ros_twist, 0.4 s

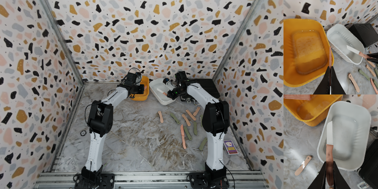R 510 -145 115, 38 33 -86, 68 -73 2, 16. L 551 46 135, 57 -50 -65, -36 -86 35, 4. Camera -126 67 871, 65 -1 -76, -1 -100 1

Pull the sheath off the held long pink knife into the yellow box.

right_twist: {linear: {x: 0.109, y: 0.007, z: -0.034}, angular: {x: -0.01, y: -0.10, z: -0.63}}
right_gripper: {position: 0.000}
left_twist: {linear: {x: 0.114, y: 0.003, z: -0.018}, angular: {x: 0.25, y: -0.18, z: 0.19}}
left_gripper: {position: 0.000}
